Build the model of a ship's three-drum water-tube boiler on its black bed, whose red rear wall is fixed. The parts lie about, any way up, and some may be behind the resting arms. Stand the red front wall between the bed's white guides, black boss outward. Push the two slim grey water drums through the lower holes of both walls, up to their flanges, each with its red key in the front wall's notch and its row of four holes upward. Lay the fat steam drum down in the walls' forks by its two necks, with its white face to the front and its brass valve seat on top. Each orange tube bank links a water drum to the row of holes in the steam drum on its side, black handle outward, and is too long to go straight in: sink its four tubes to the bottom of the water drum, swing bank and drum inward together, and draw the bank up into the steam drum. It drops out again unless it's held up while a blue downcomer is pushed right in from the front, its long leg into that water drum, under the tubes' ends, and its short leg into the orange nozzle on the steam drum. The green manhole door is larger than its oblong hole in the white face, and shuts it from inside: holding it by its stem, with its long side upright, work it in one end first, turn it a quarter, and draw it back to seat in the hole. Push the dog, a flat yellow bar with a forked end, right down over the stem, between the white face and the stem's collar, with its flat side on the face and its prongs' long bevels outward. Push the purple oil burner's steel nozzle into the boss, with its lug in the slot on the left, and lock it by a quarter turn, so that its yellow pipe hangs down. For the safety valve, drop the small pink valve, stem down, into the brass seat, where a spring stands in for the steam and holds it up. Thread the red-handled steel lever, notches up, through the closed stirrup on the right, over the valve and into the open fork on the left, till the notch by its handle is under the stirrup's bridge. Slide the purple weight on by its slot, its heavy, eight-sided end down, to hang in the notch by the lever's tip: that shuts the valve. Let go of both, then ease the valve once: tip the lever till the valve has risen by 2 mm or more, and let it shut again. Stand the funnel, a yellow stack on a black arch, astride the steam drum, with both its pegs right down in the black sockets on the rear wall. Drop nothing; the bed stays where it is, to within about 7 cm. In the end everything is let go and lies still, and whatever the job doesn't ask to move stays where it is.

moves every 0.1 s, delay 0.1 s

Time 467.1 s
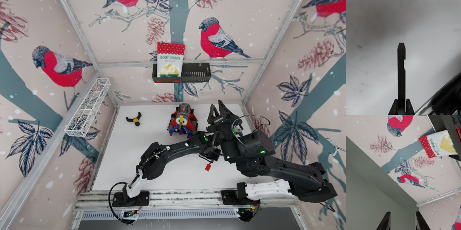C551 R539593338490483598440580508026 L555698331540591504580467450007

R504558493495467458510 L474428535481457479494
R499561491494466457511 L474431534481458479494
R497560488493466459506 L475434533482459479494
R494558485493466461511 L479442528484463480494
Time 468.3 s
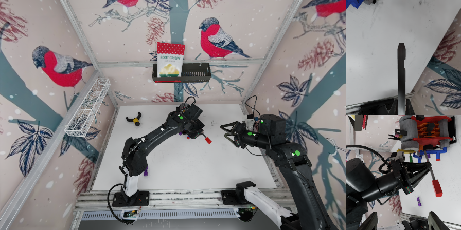C551 R555638336438548562547586480057 L539674357558580517568442545007

R506517485506475479500 L501464499505498491494
R505511491507482484500 L501464499505499492494
R503505494508486488500 L501464499506499492494
R495506502509492493500 L501465499505499492494
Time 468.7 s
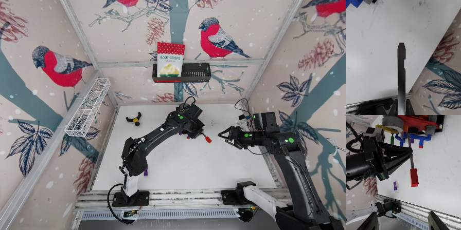C551 R556648332436565541569572492057 L539674357558580518566441546007

R488508510508495496500 L501465499505499492494
R486509514508498497500 L501465499506499492494
R489505518508501498500 L501465499506499492494
R496497518509504499500 L501465499506500492494
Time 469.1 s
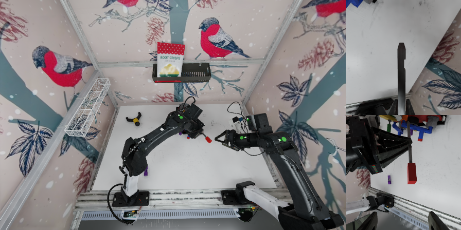C551 R552653331436568535572569498057 L539674357558579518566441547007

R499493516509504500500 L501466499506500492494
R501492514508504500500 L501466499505500493494
R501492511507503500500 L501466499505500493494
R501492510507503500500 L501466499505500493494
